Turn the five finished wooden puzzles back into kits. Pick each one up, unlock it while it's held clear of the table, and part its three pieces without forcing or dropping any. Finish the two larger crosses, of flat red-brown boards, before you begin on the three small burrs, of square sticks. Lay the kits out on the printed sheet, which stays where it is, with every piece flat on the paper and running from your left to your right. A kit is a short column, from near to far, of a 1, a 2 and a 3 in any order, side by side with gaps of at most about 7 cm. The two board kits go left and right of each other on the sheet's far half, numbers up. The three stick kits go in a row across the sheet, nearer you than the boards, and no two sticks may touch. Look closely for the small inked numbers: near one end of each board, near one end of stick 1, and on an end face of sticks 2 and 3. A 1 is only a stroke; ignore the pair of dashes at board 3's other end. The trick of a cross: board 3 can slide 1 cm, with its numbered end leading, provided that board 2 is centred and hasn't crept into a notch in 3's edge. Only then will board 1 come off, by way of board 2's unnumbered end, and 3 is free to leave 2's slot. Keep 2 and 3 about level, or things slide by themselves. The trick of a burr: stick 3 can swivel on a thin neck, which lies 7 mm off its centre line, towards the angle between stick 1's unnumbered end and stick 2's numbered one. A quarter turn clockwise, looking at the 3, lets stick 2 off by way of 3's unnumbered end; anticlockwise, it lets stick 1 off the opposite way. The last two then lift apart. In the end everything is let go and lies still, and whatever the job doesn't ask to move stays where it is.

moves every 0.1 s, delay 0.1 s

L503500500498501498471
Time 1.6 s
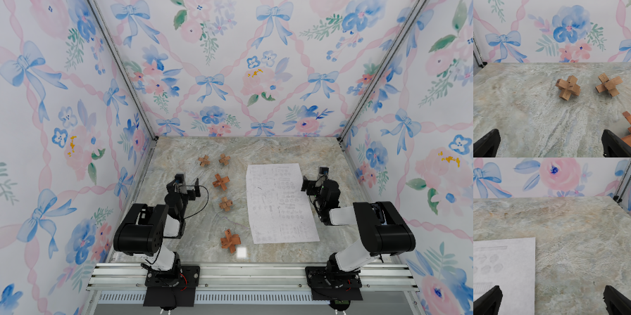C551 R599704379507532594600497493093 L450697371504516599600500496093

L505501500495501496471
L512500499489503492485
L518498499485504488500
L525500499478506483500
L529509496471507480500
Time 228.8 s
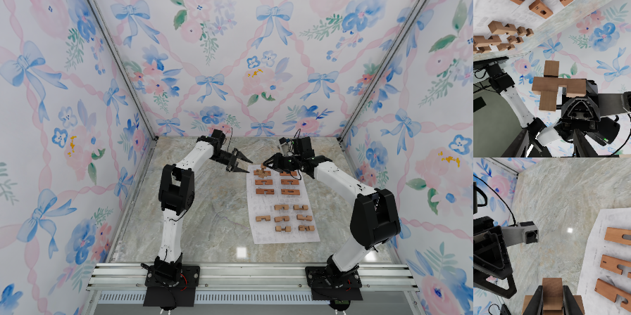C551 R536680379426555540566572523018 L521676374593525474535454582041

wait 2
L500502500501499499500
L499504500502498498500
L501506498503497497500
L504506498505496495500
L512505499505497495500
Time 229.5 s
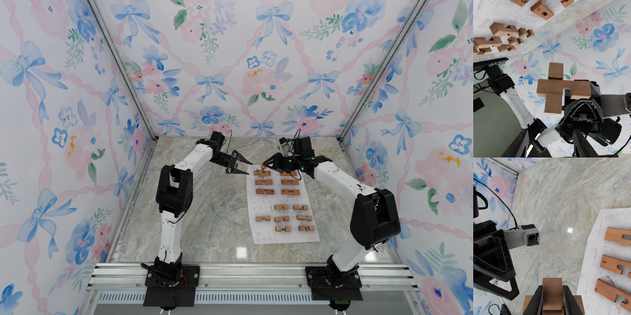C551 R536680379426555540566572523018 L521678372594524476533454582041

L519503501505498496500
L525501503505499497500
L525502502504499498500
L520503503503498499500
L514503505503497500500
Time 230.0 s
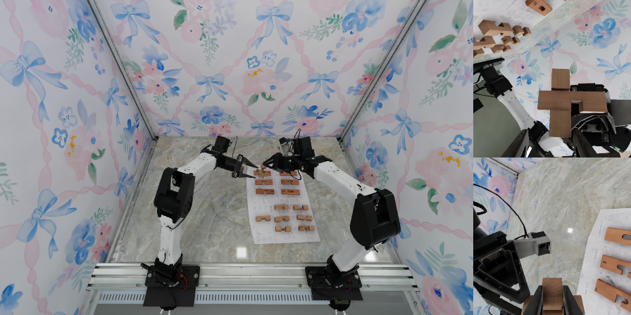C551 R536680379426555540566572523018 L528679369595520476531451581041

L507502507503496500500
L503502508503496501500
L501502507503497501500
L501502506503497501500
L501503505503497501500
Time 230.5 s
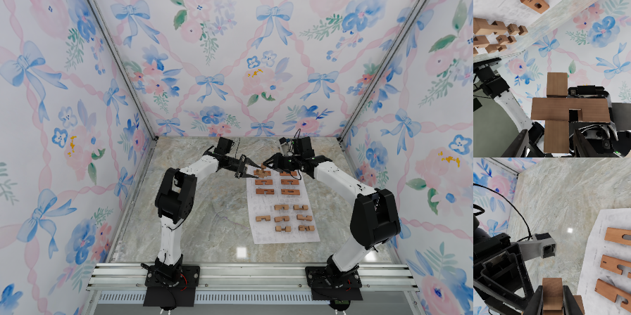C551 R536680379426555540566572523018 L531679369595519476530451582041

L500503505503498502500
L500503504503498502500
L500502503
L500501502
hold
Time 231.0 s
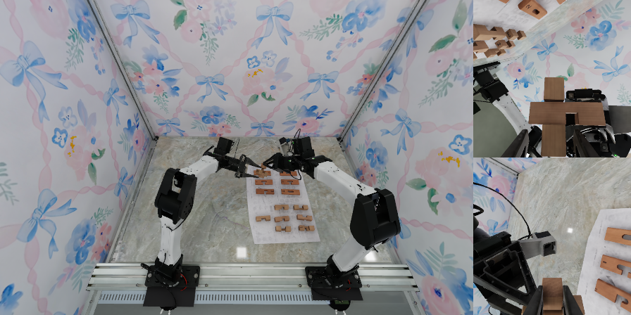C551 R536680379426555540566572523018 L531680371595521479529450582041

hold
hold
L500499500500501499475
L500499500500500499475
L500499500499500499487
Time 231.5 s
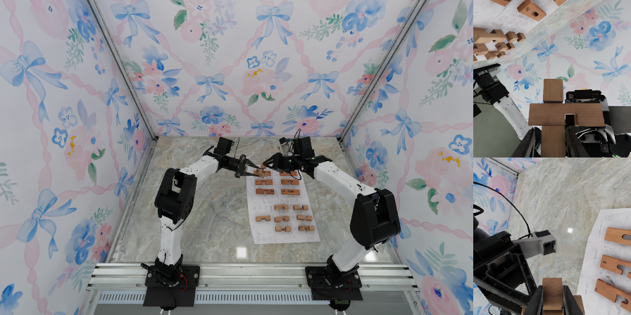C551 R536680379426555540566572523018 L531680371595522479529449581024

hold
hold
hold
L500500499499500500490
L500500499499501500490
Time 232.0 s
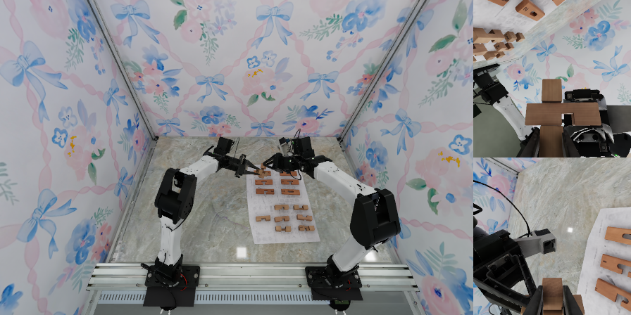C551 R536680379426555540566572523018 L531680371596521480529448581018

L500500498499501500491
hold
hold
L502498497
L504496496
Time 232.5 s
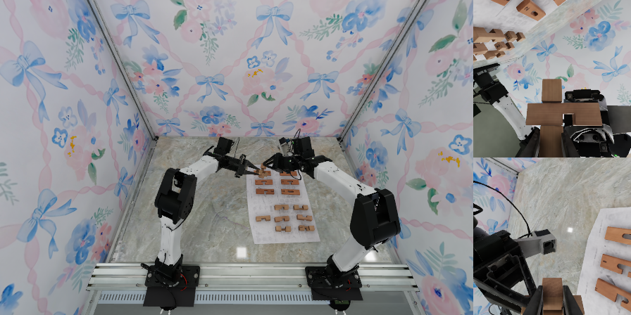C551 R536680379426555540566572523018 L531680371595521480529449581018

L505496497
L506495496
L507494495
L507494495
L507494495
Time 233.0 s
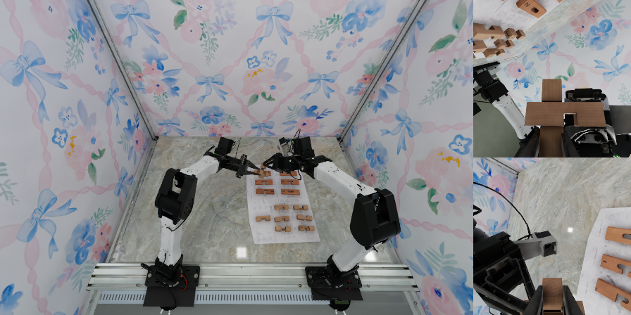C551 R536680379426555540566572523018 L532679370595521478529450581018

L507495496
L505497498
L505498498
L505498498
L504499498
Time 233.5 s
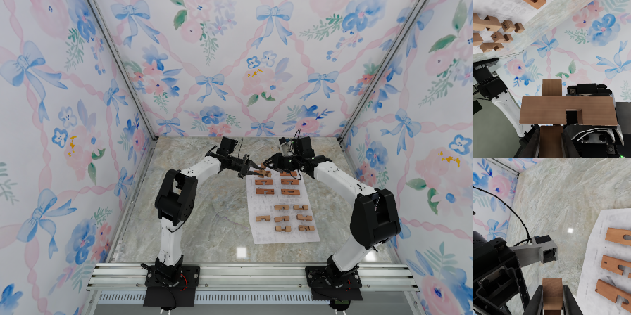C551 R536679379426554540566572523018 L535677368595520477530450581018

L503500500
L502501501502498501490
L501503503502497501490
L501503502501497501490
L501503502501497502490
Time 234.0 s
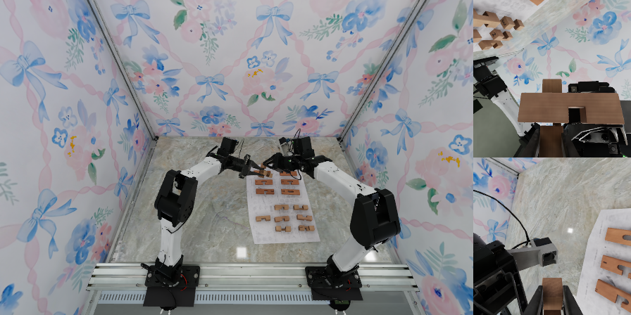C551 R536679379426555540566572523018 L535677367595520477530450581018

L501501503
L501500502
hold
hold
hold
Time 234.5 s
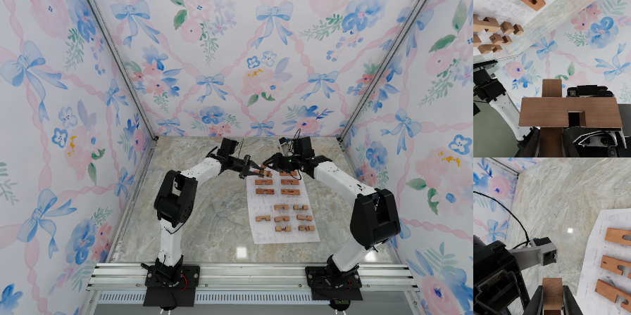C551 R536679379426555540566572523018 L535677368595522479529449581018

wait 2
L502498496502501499490
L505496492503501499490
R499502503501497495490 L506496476514503500490
R497503506503494489490 L506497462524505500490
R494508508506484477490 L501503447541508500490
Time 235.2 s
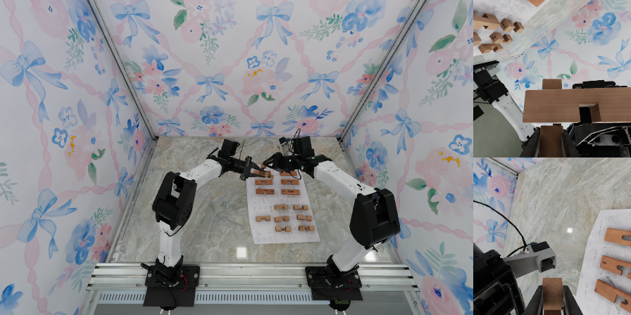C551 R536679380427555540567571524018 L537676363595523479530445578018

R492516505508476466490 L497507441554511499490
R492528492509466457490 L494515444564513499490
R497539478508460451490 L493519450569515500490
R502550460506454449490 L494525459571518501490
R506554451504451449490 L494529465572520502490
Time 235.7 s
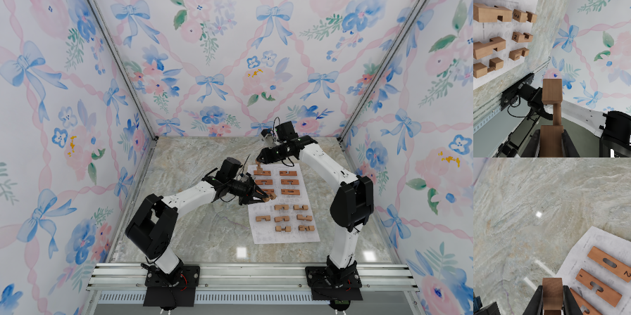C551 R529681385442576530575535556018 L535678334592535481539411525018

R508556441502449450490 L494533474572522503490
R509555437501448453490 L493536478572523503490
R510552434500448457490 L493538486572525504490
R511552433499449459490 L493539491572527505490
R515553440496457464490 L495541499571529506490
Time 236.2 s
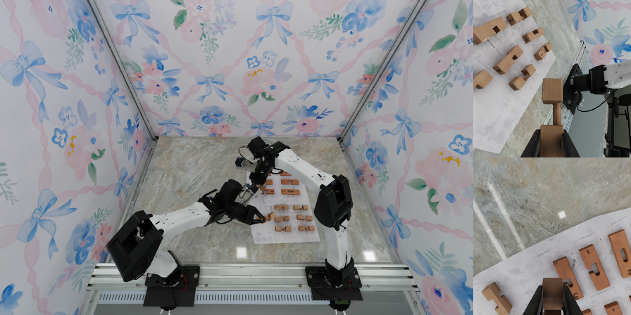C551 R525698365479597511534497594018 L531691318586550489536426442018

R516550449495464468490 L495543504570531506490
R517547467493476476490 L495544509563530507490
R518544479492485481490 L496548511556528508490
R519538488492492485507 L498548510539522509490
R517533490492496488500 L499546508526516509490
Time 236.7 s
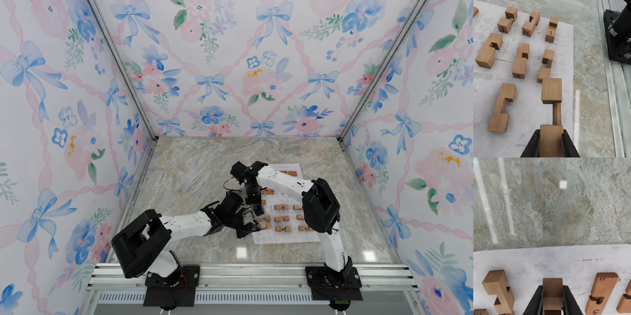C551 R524715350504600504495496600018 L528708317579561500509487401018

R514524491493497490500 L500537507515510507507
R512518491494498492500 L500533504507506506500
R511511491495498494500 L500525502504504504500
R510507492496498495500 L499520501502503503500
R510507492496499495509 L499514501501502502500
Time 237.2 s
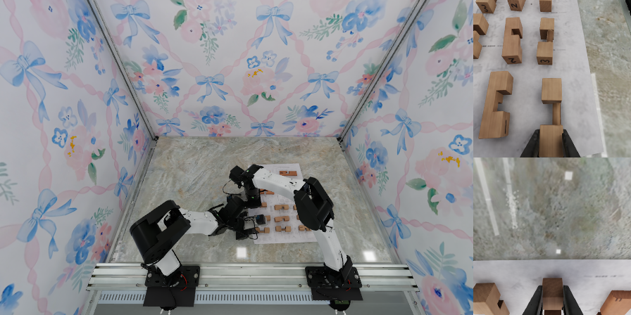C551 R526721349510600501493500600018 L528720318574567501500502400018

R510507492496499495500 L499512500
R510507492496499495500 L499511500
R510507492496499495500 L498511499
R510507492496499495500 L498511499
R510507492496499495514 L498511499500501502509
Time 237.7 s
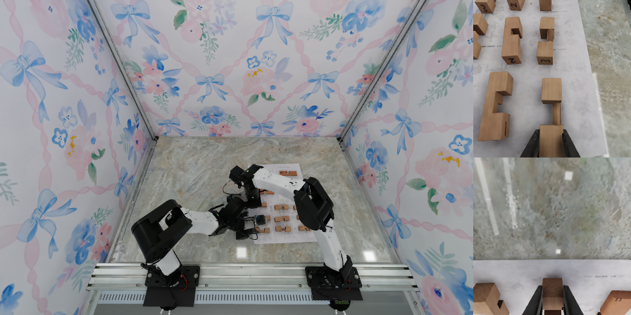C551 R526721349510600501493500600018 L528720318574567501499503400018

R510507492496499495500 L498510499
R508505493497499496496 L498506500
R503499497499500499489 L497506499
R501497498499500500494 L497506498
R501497498 L497506498
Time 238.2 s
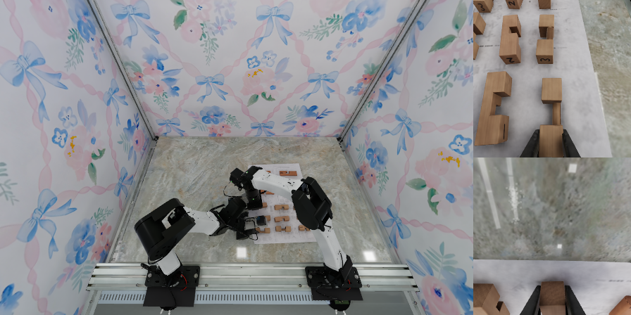C551 R529723348515599499492503600021 L528721319575567501498504400018

R499497499 L497506498
R497498500 L496505498
R497498500500500502520 L496505498499500503514
R497498500500500502520 L496505498
R497498503502500502512 L498502499499500502496
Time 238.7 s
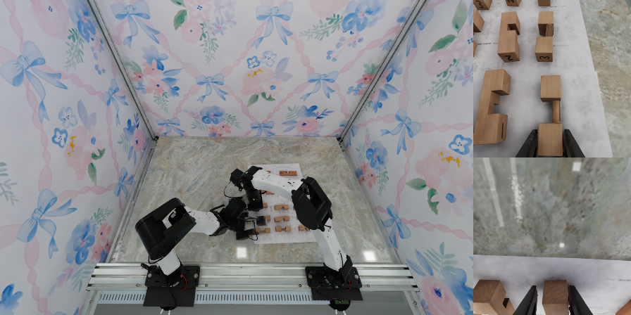C551 R529723346516599496492506600034 L528722319574567501498504400027

R496498507504501502500 L498503498498500502489
R496498507504501502500 L498502499499500501494
R496498507503501502500 L498502501
R496498507503501502500 L498502501
R496499506503500502500 L499502500
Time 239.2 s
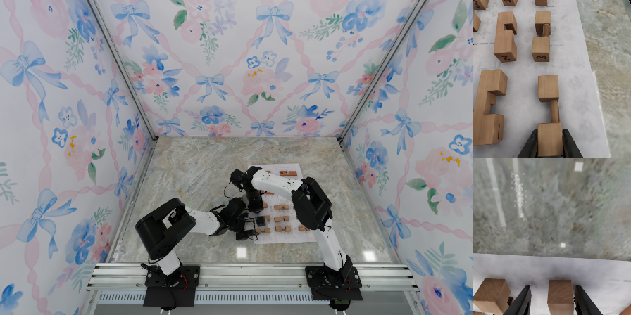C551 R529723346516599495492506599040 L528722318574567500497503400021

R496492505503500503505 L499502500500499501520
R497485503503501504505 L499502500500499501520
R500471500504501505500 L498496499500500500514
R503456498505500506500 L499490497500501499500
R504450496506500507500 L499476497502501496500
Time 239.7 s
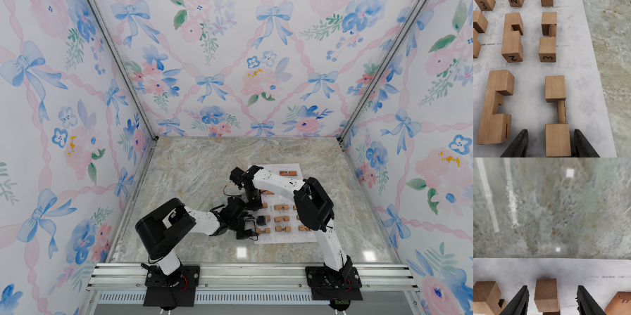C551 R527720349511599501492499600044 L528722319574567502499505400042

R506451494505500506500 L500463498504501493500
R516462492502500503500 L502453500507501489500
R525471490 L506445503510501486500
R549479490497500498500 L501446504510501487500
R567482490496499497500 L496449504508501488500
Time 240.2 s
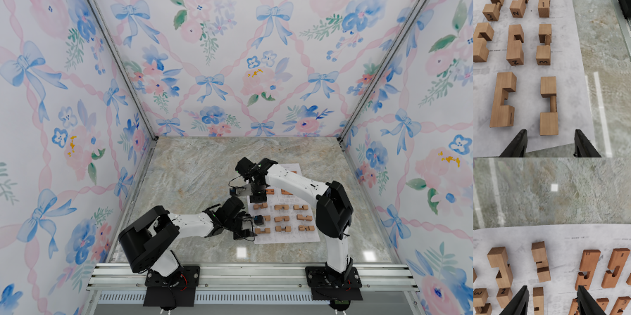C551 R529704350500599512494488599044 L525714317575566503499507400043

R583483490496499498500 L483448504507502490500
R586482493497497499500 L473447504505502491500
R585484492497495499500 L473451500504503491500
R582487491497493500500 L480457496503505492500
R580489490496492500500 L493467495503506492500
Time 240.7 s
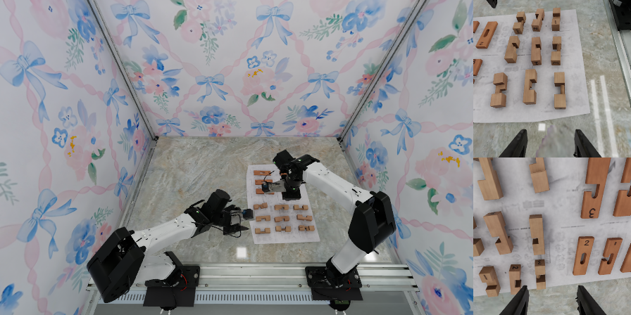C551 R564697350503599512500488599044 L515701319577563509502511401043

R580489489496492500500 L502472497503505492500
R576489489496491500500 L509472501505505491500
R572491486495490500500 L511469504506504489500
R553494484494489501500 L512467506507503488500
R536496483493489502500 L513467507508503488500
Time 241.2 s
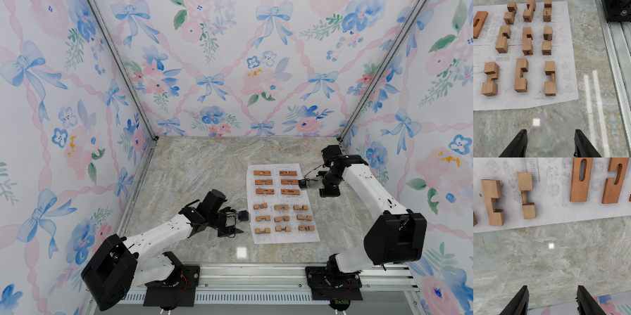C551 R600692351505599514502486599044 L511701316575566504500507400043

R513498484494489502500 L512470508508502489500
R499498487494491503500 L509478507506502492500
R493498488495493503500 L505488505503501495500
R492498489495496503500 L502495503
R492498489495497503500
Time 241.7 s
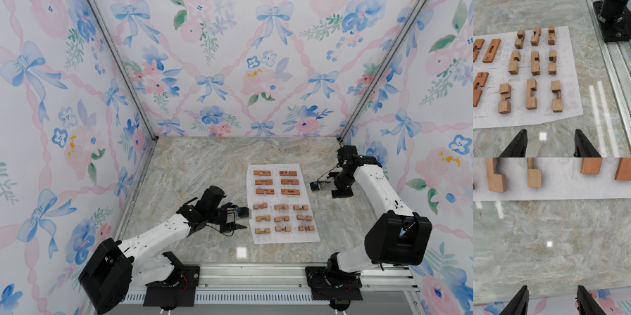C551 R608692349505599513495488599044 L514693318581558506498513401043

R493498489495497503500
R494498490496498503500 L500502500
R496497494498499502500 L499502500
R497497497 L499502500
R499497500 L499502500
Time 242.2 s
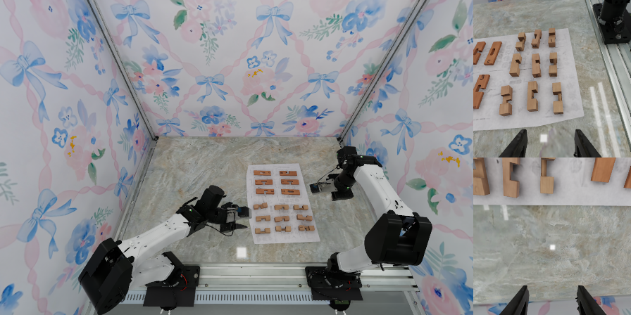C551 R606692347502600508494492599044 L514693318582557506498513401043

L499502500
L499502500
L499502500
L499502500
L499502500
L499502500
L499502500
L500502500
L500502499
L500502499
hold
L500502499
L500502500
L500502500
hold
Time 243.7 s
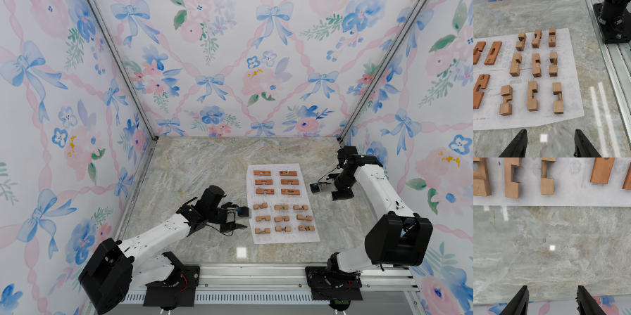C551 R606691346502600509493491599044 L514693318582557506498513401043

hold
hold
hold
hold
hold
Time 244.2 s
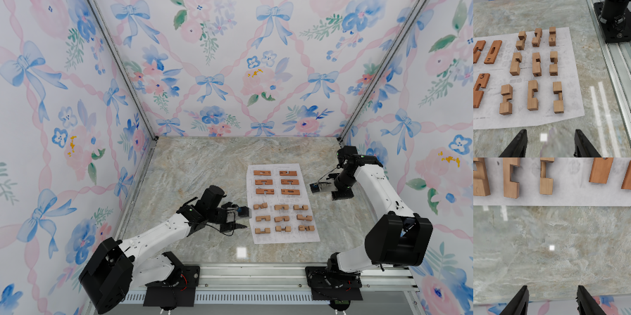C551 R606691347502600509493491599044 L514693319582557506498513401043

hold
hold
hold
hold
hold
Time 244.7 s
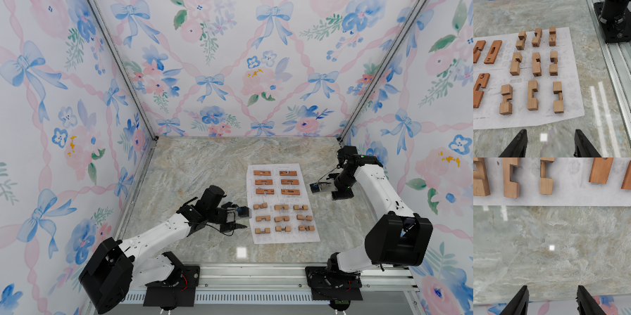C551 R606691347502600509493491599044 L514693319582557506498513401043

hold
hold
hold
hold
hold
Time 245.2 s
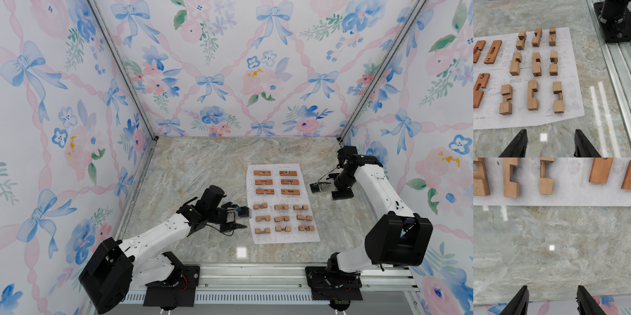C551 R606691347502600509493491599044 L514693319582557506498513401043

done
